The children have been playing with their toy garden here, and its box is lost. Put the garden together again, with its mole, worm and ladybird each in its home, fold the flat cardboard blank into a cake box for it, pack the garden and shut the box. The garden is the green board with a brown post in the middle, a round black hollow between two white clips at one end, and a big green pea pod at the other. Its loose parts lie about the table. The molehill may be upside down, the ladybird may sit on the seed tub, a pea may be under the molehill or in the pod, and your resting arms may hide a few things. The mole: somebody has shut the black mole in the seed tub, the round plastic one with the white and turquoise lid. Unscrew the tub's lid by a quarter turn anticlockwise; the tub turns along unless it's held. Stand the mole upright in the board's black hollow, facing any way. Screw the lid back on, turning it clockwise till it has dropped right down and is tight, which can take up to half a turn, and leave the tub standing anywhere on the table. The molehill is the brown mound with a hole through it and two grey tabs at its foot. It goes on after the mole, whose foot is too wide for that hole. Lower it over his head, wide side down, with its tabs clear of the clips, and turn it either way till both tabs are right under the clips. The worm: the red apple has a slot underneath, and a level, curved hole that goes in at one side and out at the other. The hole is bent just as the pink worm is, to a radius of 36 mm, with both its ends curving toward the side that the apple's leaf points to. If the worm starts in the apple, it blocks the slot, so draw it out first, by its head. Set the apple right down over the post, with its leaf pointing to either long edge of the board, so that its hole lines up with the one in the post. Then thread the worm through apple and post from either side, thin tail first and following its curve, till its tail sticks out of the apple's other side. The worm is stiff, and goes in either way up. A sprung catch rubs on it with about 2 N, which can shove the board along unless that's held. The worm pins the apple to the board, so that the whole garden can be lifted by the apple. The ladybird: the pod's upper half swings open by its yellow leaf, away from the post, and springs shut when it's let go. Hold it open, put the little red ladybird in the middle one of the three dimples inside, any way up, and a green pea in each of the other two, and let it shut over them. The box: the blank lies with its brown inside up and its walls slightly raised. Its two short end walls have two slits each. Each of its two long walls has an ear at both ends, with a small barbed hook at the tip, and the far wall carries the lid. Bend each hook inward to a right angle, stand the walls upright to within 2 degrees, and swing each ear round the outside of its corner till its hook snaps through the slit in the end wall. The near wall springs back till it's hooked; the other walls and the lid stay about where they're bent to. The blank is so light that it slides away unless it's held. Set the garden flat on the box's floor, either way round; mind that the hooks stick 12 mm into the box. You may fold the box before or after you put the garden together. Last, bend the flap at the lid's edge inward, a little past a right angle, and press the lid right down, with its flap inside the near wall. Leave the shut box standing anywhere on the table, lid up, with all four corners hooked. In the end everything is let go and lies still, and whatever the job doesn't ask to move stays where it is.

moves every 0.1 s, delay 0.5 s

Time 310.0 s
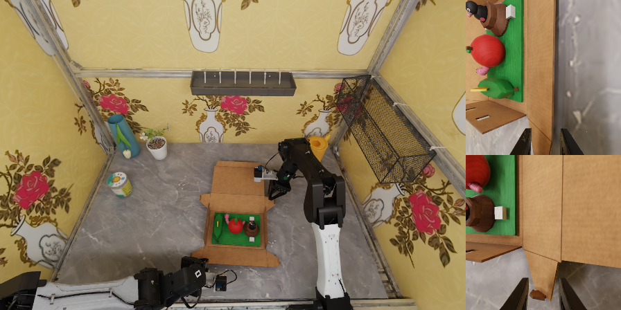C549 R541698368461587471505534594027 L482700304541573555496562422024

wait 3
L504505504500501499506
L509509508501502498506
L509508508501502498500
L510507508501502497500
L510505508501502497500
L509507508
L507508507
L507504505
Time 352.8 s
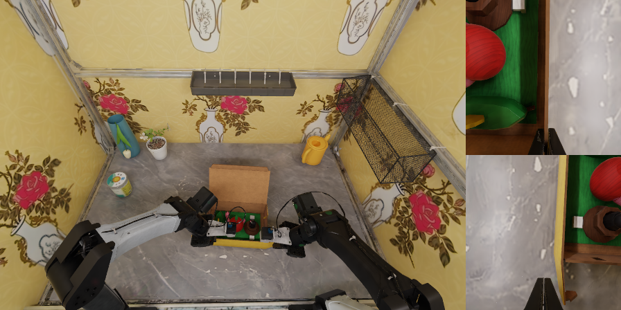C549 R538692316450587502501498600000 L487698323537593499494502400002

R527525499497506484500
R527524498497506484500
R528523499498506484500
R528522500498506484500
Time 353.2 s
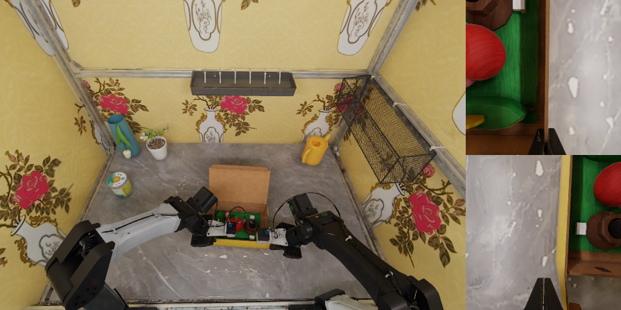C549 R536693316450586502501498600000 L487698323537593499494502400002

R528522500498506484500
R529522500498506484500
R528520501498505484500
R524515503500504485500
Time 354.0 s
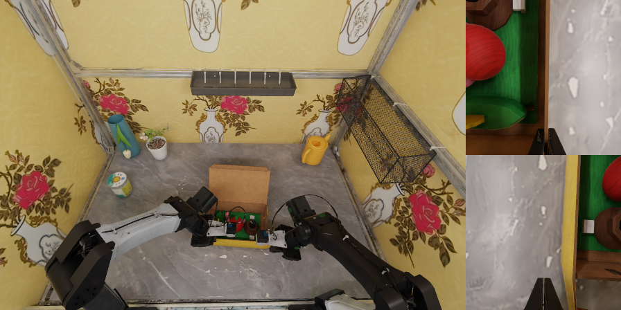C549 R537697314453588499502502600000 L487698323537593499494502400002

R505502500500501496500
R502500500
hold
R499498500
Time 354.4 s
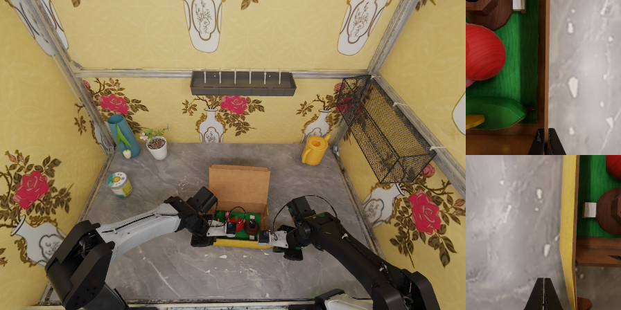C549 R541699315460592501504500600000 L487698323537593499494502400002

R498498500
R498498501
R498498501
R499498501
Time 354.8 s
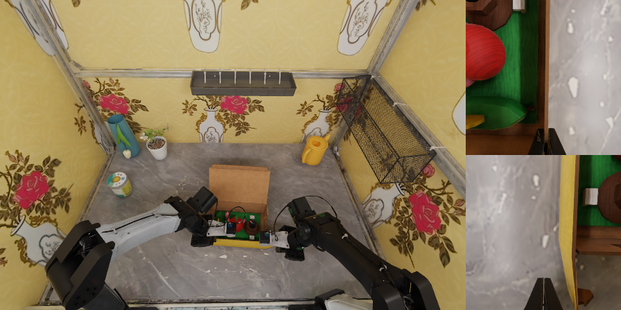C549 R542700315464593502505500600000 L487698323537593499494502400002

R499498501
R498498501
R498498501
R498497507502499502500
R498497512503499503500
R497496516503499503500
R497497518502500503500
R497498517
R496499515
R495499514502498502500
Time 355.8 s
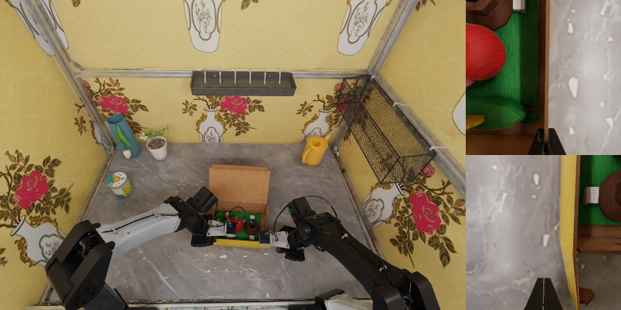C549 R543700316464593502506500600000 L487698323537593499494502400002

R494499514502498501500
R494499515503498501500
R493499516503498502500
R493499516503499502500
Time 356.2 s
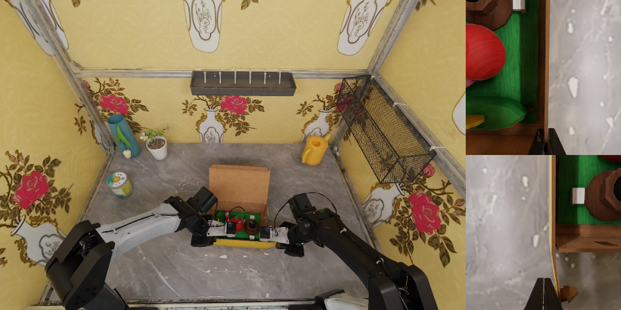C549 R543699319463593502508501600000 L487698323537593499494502400002

R491499518503499502500
R489498518504499502500
R488498519504499502500
R486498519504499502500
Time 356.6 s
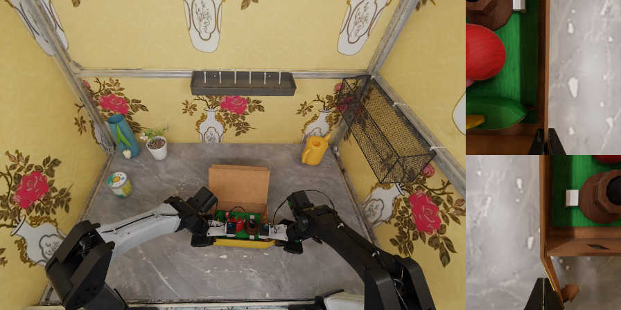C549 R542699321463593501507502600000 L487698323537593499494502400002

R485499518504500502500
R487499517504500502500
R487499515504500502500
R487499515504500501500
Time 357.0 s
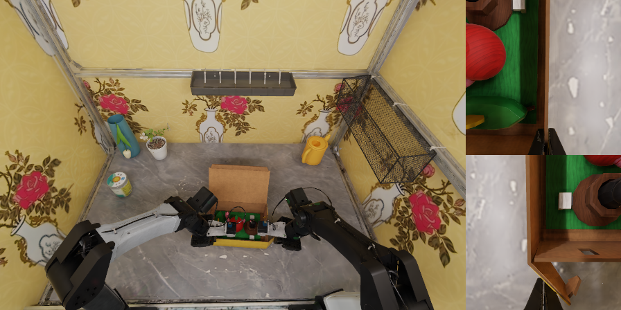C549 R541699323463593500507502600000 L487698323537593499494502400002

R488499514504499501500
R488499514504499501500
R488499514504499502500
R488498513504498502500
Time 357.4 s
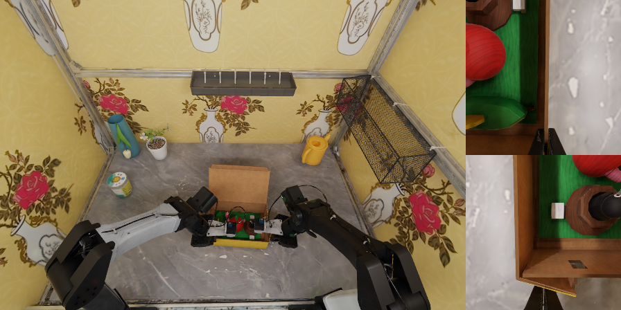C549 R538700325463593500507503600000 L487698323537593499494502400002

R488498512504498503500
R488498512505498503500
R488498512505498503500
R488497512505498503500
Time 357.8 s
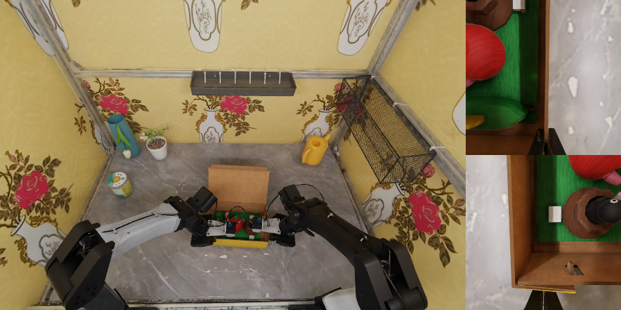C549 R537700326464593500508503600000 L487698323537593499495501400002

R488497512505498504500
R489497512505498504500
R492497509503499504500
R492497509503499504500
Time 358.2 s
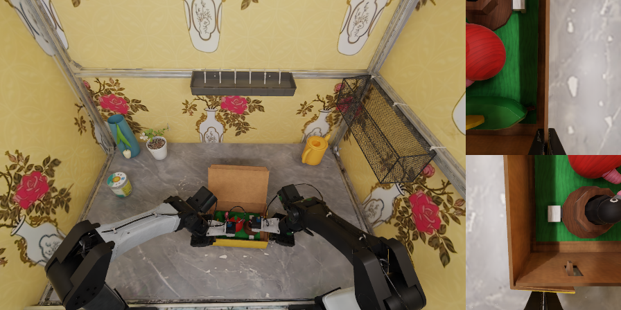C549 R537700326465594500508503600000 L487698323537593499495501400002

R492497508503499504500
R492496508503499504500
R492496507504499504500
R492496507504499504500
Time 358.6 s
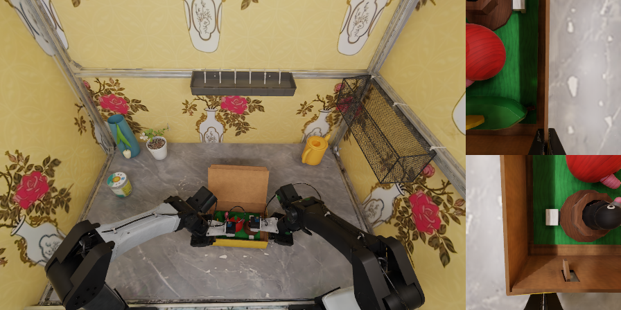C549 R536700327465594501507502600000 L487698323537593499495501400002

R492496507504499504500
R492496507504499504500
R492496507503499504500
R492496507503499504500
R493496507503499504500
R493496507503499504500
R498495503502498503500
R503494499500498502500
R506489495499498502514
R510483491498499501507
R510474487498499502507 L500500500500500500514
R511468482 L500500500500500500512
R511473482498499501500 L500500500500500500509
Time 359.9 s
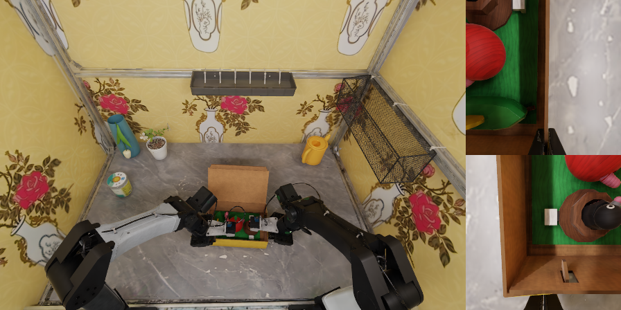C549 R536700327465594500507502600000 L487698323537593499495501400002

R512483482497500498500 L496501505
R515497479493501495500 L491494503499497503500
R517504479492501494500 L487488498497497504500
R517505480492501494500 L483478498498498503500
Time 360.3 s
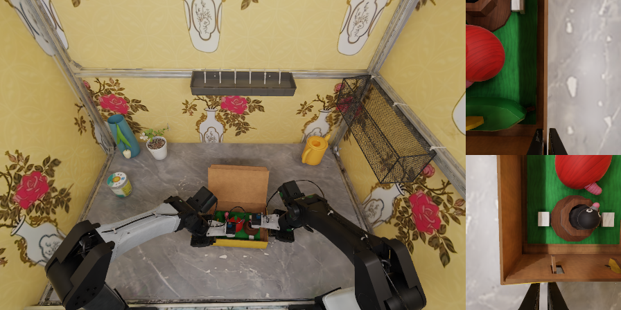C549 R536694329460592505506497600009 L488698321537593498492501400014

R517505481492501494500 L481469499500499502500
R517505481492501493500 L470469499502500500494
R518505481492502493500 L462473498503501498494
R516505483493502493500 L456488497503501498500
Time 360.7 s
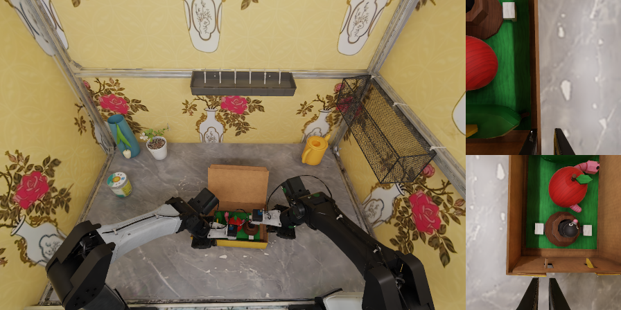C549 R534688330456590508504494600009 L488698321537593496491500400014

R514505485494501494500 L454503493
R504505487495501495507 L463517493501501500494
R495505489496502496507 L473520497501500499494
R493504492497502498500 L486514501503500498500
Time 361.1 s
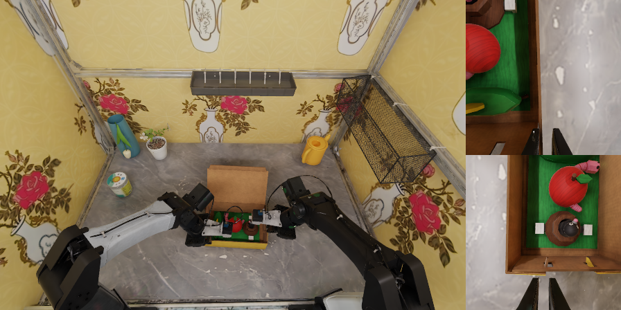C549 R535688329456590507504495600009 L481690321536593497492500400006

R488503492497502499507 L497511506504500498500
R486503493498503499507 L503509508504499498500
R484504492 L504511507503498498500
R485503494498503500507 L502511505
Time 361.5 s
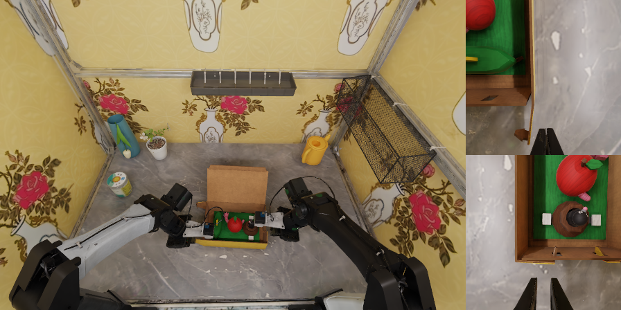C549 R537688326460592505505497600015 L468695318535593495492498400000

R488503497499503500507 L500508503
R489504497499503500500 L500504502
R489504498 L499503501500498500500
R489504498 L499503500
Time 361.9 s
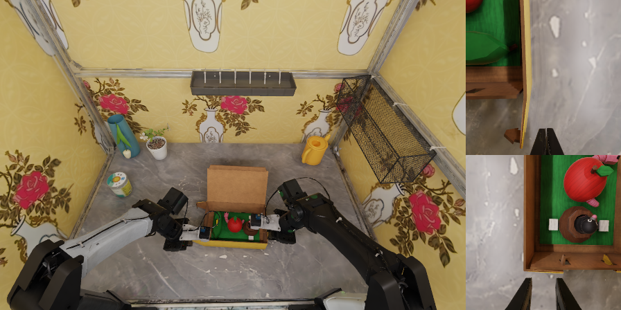C549 R533688324461592503504499600021 L467698319536593497492500400000

R492504499 L499502500
R493504498 L499502500
R494504498499501500500 L499502500
R495504498 L499502500
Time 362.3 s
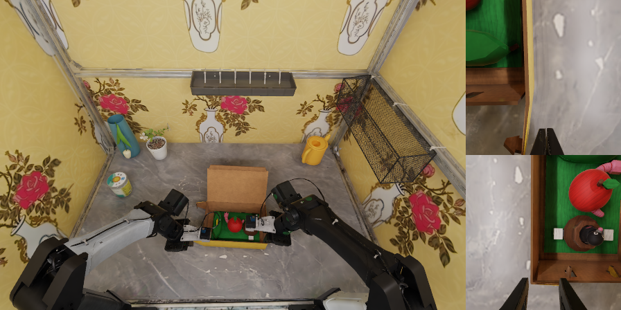C549 R530688323461592503505499600028 L467700319537593498492501400000

R496504499 L499502500
R497504499 L499502500
R497504499
R497504499
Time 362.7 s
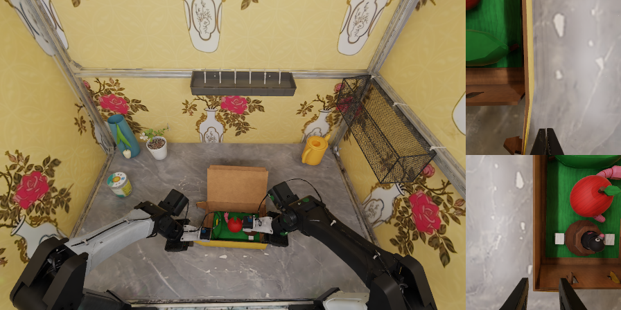C549 R528688322461592503505499600028 L467700319537593498492501400000

R497504499
R499504499
R500504499
R501504499
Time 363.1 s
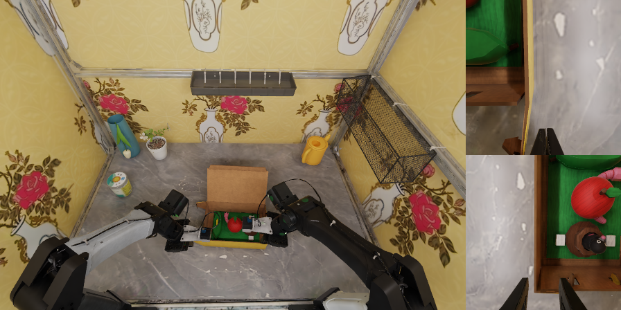C549 R528688322461592503505499600028 L467700319537593498493501400000

R500503500
R500502500
hold
hold
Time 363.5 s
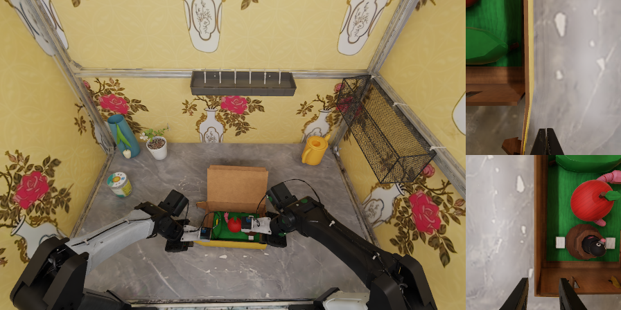C549 R527689322461592503506499600028 L467701319537593498493501400000

hold
R495504502504500500496
R491508505507500500500
R489513503507500501500
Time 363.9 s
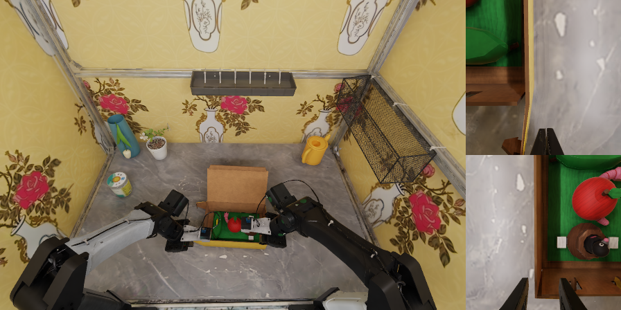C549 R527689322461592502506500600028 L467701319537593498493501400000

R491511503506500501500
R493507504504500502500
R494505505503500502500
R495505505
R496505503
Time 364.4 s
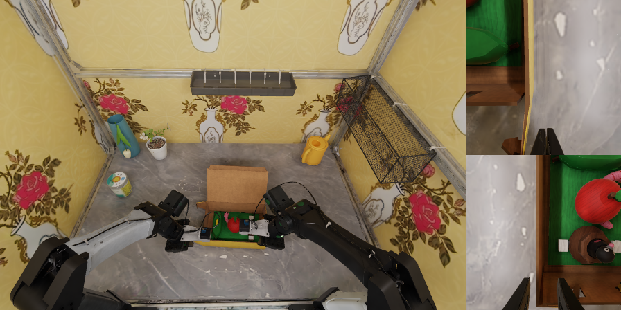C549 R525693321462593504504497600024 L467701319537593498493501400000

R497505501
R498504500500500500500
R499503500
R499502500
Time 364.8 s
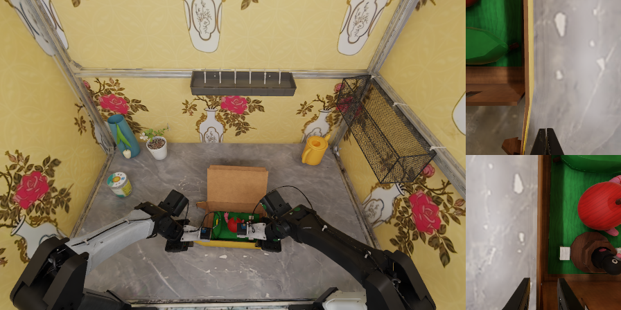C549 R524695322461592506504495600024 L467701319537593498493500400000

R500501500500501500476
R500501500500501500476
R500500500500500500491
hold
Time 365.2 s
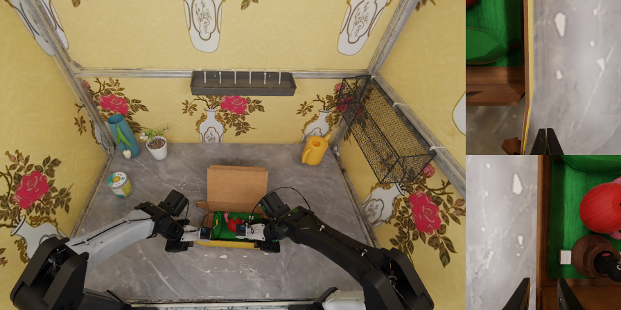C549 R523697321461592506504495600024 L467701319537593498493500400000

hold
hold
hold
hold
